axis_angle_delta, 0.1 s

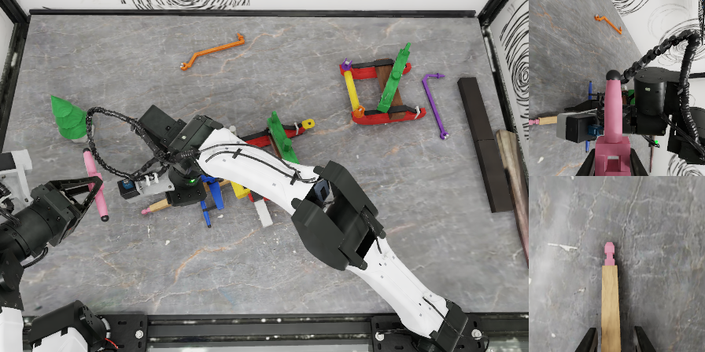R 269 170 29, -12 35 -93, 94 34 1, 29. L 223 264 211, 73 -50 -46, 18 -51 84, 23. Camera -7 5 853, 36 -2 -93, -1 -100 2

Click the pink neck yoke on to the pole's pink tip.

right position: -0.2 -0.2 -1.3; rotation: -0.85 0.46 -0.27 1.4; gripper: 2.8
left gripper: 1.3
